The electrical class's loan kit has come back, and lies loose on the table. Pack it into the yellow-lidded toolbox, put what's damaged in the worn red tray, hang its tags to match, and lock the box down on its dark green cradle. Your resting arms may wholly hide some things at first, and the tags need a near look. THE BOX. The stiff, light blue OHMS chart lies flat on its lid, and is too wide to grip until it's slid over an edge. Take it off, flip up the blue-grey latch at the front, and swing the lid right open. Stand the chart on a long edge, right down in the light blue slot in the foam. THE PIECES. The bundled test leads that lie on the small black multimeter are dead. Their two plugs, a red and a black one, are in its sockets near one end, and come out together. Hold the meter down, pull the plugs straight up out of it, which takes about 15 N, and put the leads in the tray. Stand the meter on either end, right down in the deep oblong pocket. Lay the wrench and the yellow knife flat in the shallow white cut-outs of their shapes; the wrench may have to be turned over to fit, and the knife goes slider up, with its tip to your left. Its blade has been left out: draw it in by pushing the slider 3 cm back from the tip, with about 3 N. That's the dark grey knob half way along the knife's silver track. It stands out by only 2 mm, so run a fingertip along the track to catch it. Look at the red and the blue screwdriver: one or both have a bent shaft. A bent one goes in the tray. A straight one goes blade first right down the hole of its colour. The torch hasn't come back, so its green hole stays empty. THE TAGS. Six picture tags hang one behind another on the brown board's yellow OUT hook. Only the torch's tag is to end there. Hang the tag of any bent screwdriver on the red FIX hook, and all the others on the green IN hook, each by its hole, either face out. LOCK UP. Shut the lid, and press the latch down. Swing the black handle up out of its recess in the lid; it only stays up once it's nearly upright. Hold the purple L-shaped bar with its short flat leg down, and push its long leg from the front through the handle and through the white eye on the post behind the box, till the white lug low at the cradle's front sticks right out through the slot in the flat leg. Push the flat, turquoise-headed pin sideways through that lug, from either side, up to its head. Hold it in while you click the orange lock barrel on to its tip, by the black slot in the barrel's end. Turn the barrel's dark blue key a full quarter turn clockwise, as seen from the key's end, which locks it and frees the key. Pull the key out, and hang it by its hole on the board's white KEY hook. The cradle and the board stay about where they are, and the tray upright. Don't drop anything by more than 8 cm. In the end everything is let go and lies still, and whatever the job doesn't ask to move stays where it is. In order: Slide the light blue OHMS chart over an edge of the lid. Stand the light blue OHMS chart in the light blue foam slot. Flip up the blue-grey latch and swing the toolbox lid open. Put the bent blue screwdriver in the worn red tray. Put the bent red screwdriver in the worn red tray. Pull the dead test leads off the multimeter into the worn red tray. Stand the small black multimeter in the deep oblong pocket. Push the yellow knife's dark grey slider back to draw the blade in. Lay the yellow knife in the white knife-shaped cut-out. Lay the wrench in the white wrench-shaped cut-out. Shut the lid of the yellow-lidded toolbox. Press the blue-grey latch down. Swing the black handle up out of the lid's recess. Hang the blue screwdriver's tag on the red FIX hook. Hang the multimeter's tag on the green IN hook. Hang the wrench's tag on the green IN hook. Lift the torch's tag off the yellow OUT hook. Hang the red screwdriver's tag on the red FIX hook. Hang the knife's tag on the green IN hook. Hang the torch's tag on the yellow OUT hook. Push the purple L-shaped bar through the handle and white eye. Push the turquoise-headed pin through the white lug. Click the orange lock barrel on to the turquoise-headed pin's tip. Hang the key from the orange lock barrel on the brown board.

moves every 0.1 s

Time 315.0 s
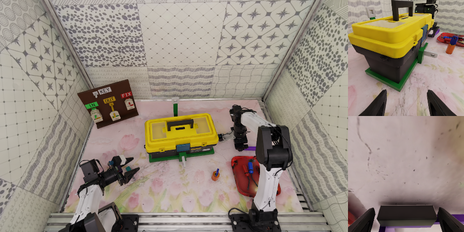C551 R589722369520598497503502600089 L451692328580521556557502418057

R500499500500501500460
R500499500500501500460
R500500500500501500460
R500499500500501500460
R500499500500501500460
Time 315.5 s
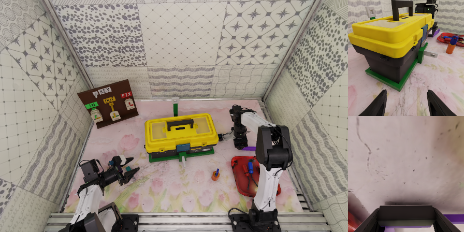C551 R589722369520598498503502600071 L451693328580521556557502418057

R500499500500501500460
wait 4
R502487499
R503475499
R504454497501500500490
R506435496
R504422490508499501490
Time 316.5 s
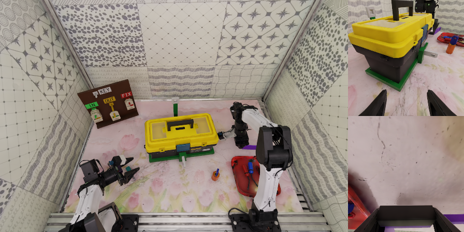C551 R588714368519598495503505600071 L451693328580522556557502418057

R501414482512499503490
R501432482511499502490
R499439476512498504490
R496445471512498505490
R493440465515497506490
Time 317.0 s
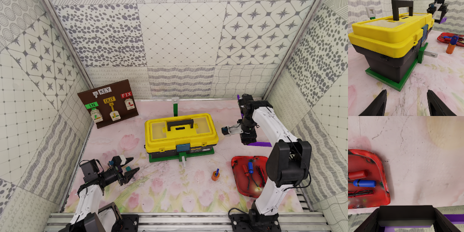C551 R586691360513599507503493600071 L451693328580522556557502418057

R492431464518497507490
R489434465519497508490
R487443465518498509490
R483458465516498511490
R479466466515498512490
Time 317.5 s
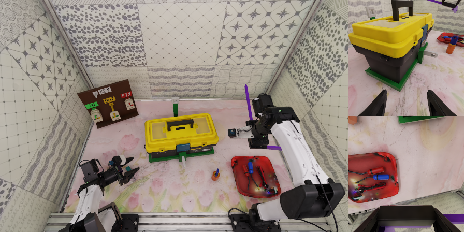C551 R582670345503597525503475597071 L451693328580522556557502418057

R474474469516499515490
R471478471517499517490
R469484473516500519490
R468486477516499521490
R466487480515499523490
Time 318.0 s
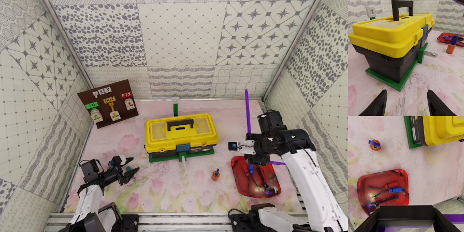C551 R572667329485593534509467594071 L451693328580522556557502418057

R464487482515498525490
R463485482513498526490
R462484482512497527490
R461483482511496527490
R460483481510495527490
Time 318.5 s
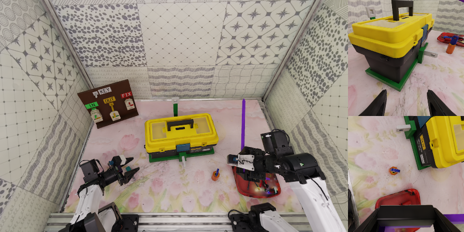C551 R561668315461585536516467593071 L451693328580522556557502418057

R460482480508494528490
R460481480506493529490
R460480480504493529490
R459480479503491529490
R458478477502491529490
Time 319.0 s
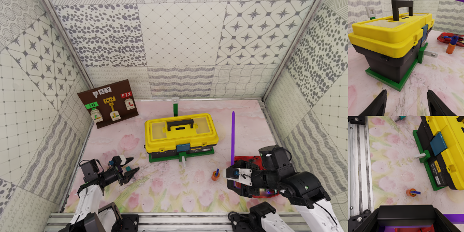C551 R549669302437573528516477596071 L451693328580522556557502418057

R459477477501491529490
R459475477499490529490
R460474478497491529490
R459472478496490529490
R458470476495490529490
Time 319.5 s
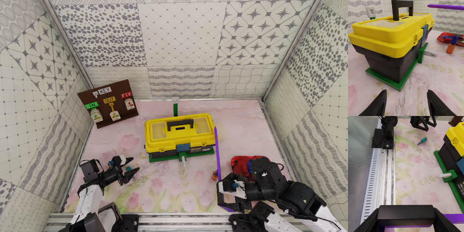C551 R537671288421560508506495600071 L451693328580522556557502418057

R458467476494489529490
R460465478494490528490
R468464489497494525490
R469468495496495524490
R470470499496496524490
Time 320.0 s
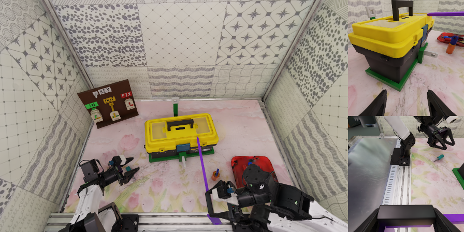C551 R526668281411545493495504600071 L451693328580522556557502418057

R470473499496494524490
R474474500497495522490
R479476501497495519490
R484476501498495517490
R487477501498495516490
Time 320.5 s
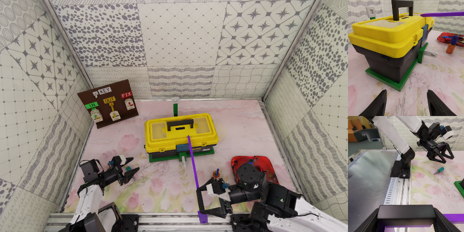C551 R519667283406532490492506599071 L451693328580522556557502418057

R489479501499496515490
R490479501500496515490
R490480501500496514490
R492480500500497513490
R495480498501497511490
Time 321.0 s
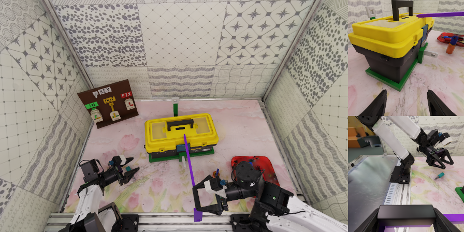C551 R516666285404526489491507599071 L451693328580522556557502418057

R497480497501497510490
R498481497501497509490
R498481496501497509490
R499481496501497509490
R499483497502497509490
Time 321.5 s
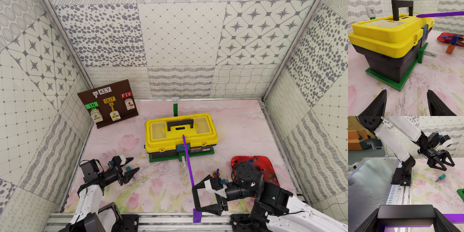C551 R515665284404524487489509599071 L451693328580522556557502418057

R499485498503498508490
R499487500504499506490
R499489501504500505490
R499490503505501504490
R499491504505501504490
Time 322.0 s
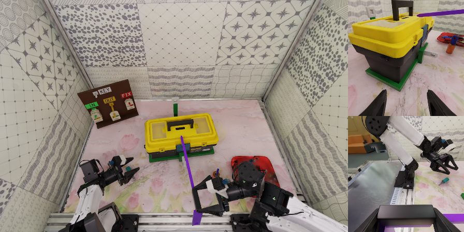C551 R515663283403520485487510599071 L451693328580522556557502418057

R499494504505502503490
R499496503504502502490
R499498503503501501490
R499500503
R499501502
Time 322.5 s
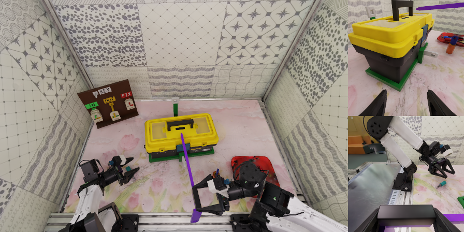C551 R515661283403518486487506599071 L451693328580522556557502418057

hold
hold
hold
hold
hold
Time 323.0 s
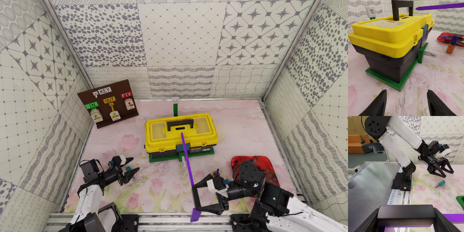C551 R515662284403518487488506599071 L451693328580522556557502418057

hold
R499504504501500499490
R498509508
R498514511502501499490
R498516511503500499490
R498515513503499500490
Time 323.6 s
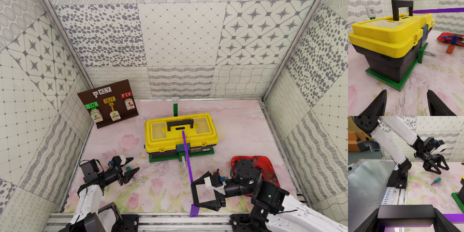C551 R514666288403521490491504600071 L451693328580522556557502418057

R497512515503498500490
R497509519503497501490
R497506520504496502490
R497503520504495503490
R497500519504495503490
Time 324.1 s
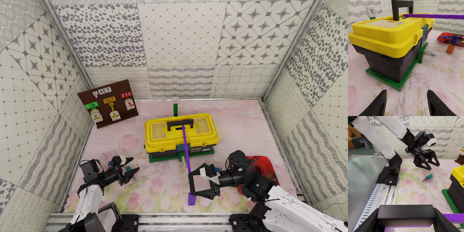C551 R513671300403523493493501600071 L451693328580522556557502418057

R497499519502495503490
R497497519501495502490
R497496520500495502490
R496496520500495502490
R497496520500495502490
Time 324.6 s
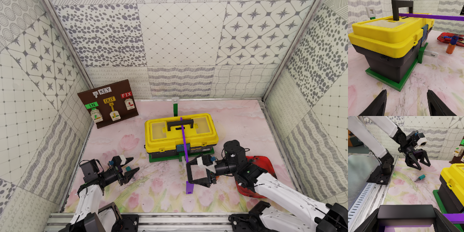C551 R511673311403523494493498600071 L451693328580522556557502418057

R497496520500495502490
R497495521499496502490
R497495521499496501490
R497496521499496501490
R497496521499495501490
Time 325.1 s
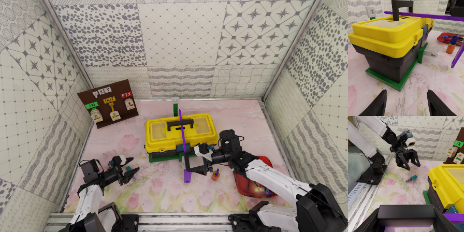C551 R509673323403522494493496600071 L451693328580522556557502418057

R498497518498495501490
R498498514497495501490
R499498509497495501490
R500498502496495501490
R501497500496495501490
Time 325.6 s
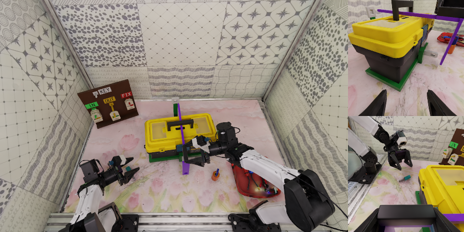C551 R508673331403522494493494600071 L451693328580522556557502418057

R501497500495495501490
R500497501495495501490
R500498502495496501490
R500499501495496501490
R501499501495496501490
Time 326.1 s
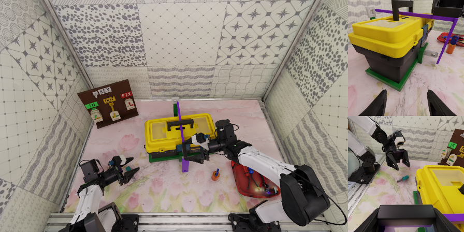C551 R508673334403522494492494600071 L451693328580522556557502418057

R501498499495496501490
R501497497495496501490
R501497494495496501490
R501497493495496501490
R502497493495496500490
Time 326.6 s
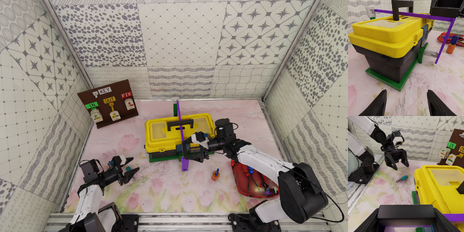C551 R508673335403522494492494599071 L451693328580522556557502418057

R501497493495496500490
R501498494495497500490
R501500495496498500490
R501502497497498500490
R501502499
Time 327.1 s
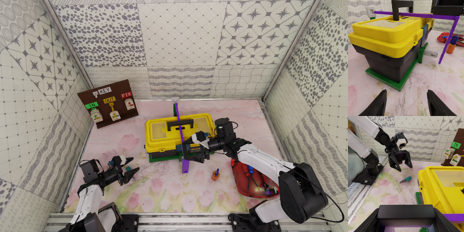C551 R508672334403521490489498599071 L451693328580522556557502418057

hold
hold
hold
hold
R500496502
R500494505500501499490
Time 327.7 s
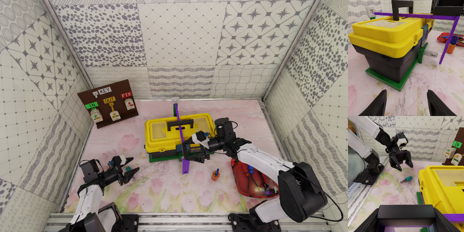C551 R508672334403521489489498599071 L451693328580522556557502418057

R500495504
R500498503
R500502501
R500503500
R500503501
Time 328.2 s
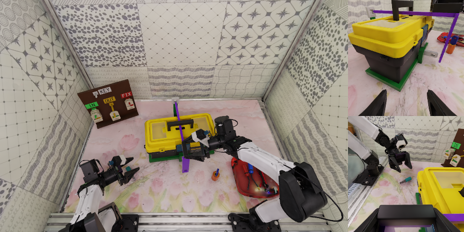C551 R508671335403522489489498599071 L451693328580522556557502418057

R500502501
R500502501
R500502501
R500502501
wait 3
R500502503
R499502506
R499501507
R500499506
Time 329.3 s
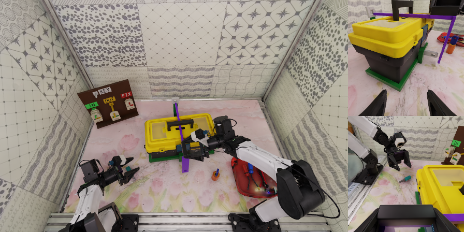C551 R507672336403522489489499599071 L451693328580522556557502418057

R501496503
R501496502
R500496501
R500496501
R500497501
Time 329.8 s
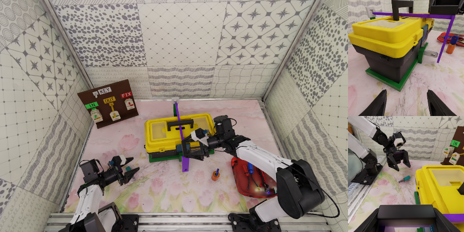C551 R508672337403522490489499599071 L451693328580522556557502418057

R500498501
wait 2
R500499502
R499499505
R499499507
R499501505
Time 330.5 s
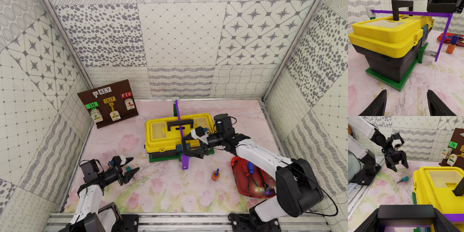C551 R507671339403522491490498599071 L451693328580522556557502418057

R500502502
hold
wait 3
R500501502
R499501505
R499500508
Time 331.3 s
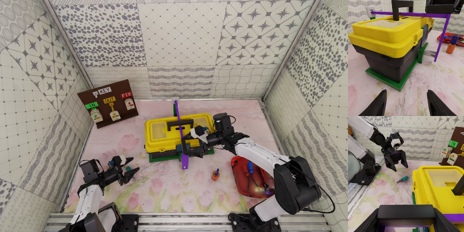C551 R507672340403522490489499599071 L451693328580522556557502418057

R499499509
R500499505
R500500502
hold
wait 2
R499500507
